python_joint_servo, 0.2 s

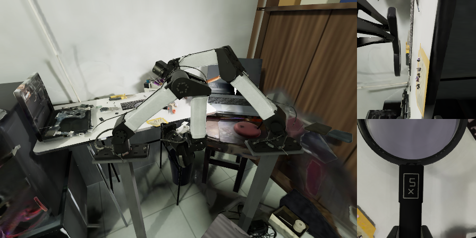R joints 55 141 125 -50 -6 -17, 315 170 175, 13 39 -91, 96 -29 2, 21. L joints -88 142 54 -79 -68 -81, 163 151 132, 91 40 -9, -5 -9 -99, 27. Camera -515 125 589, 85 -6 -52, -7 -100 0
right.servo_j([0.957, 2.457, 2.173, -0.879, -0.109, -0.305])
right.gripper.move(0.021)
left.servo_j([-1.534, 2.471, 0.948, -1.383, -1.182, -1.420])
left.gripper.move(0.027)

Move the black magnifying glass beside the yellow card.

right.servo_j([0.967, 2.510, 2.211, -0.877, -0.137, -0.312])
right.gripper.move(0.010)
left.servo_j([-1.535, 2.502, 0.934, -1.430, -1.197, -1.434])
left.gripper.move(0.028)
